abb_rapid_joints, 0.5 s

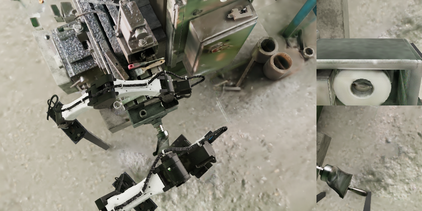R joints -13 78 98 -84 -7 -11, 275 -276 305, 46 1 -89, 0 -100 -2, 94. L joints -34 138 115 -63 -1 -13, 406 -34 18, 8 -2 -100, -35 -94 0, 25. Camera 122 -257 1290, 18 18 -97, 71 -70 0
T_ROB_R: MoveAbsJ [-13.5,77.6,97.8,-84.0,-6.8,-11.4], vmax, fine, tool0;
T_ROB_R: g_MoveTo 94.0;
T_ROB_L: MoveAbsJ [-33.6,138.1,115.4,-62.8,-1.3,-13.0], vmax, fine, tool0;
T_ROB_L: g_MoveTo 25.1;

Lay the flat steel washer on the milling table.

T_ROB_L: MoveAbsJ [-34.0,139.3,113.8,-57.6,-1.4,-12.9], vmax, fine, tool0;
T_ROB_L: g_MoveTo 24.3;
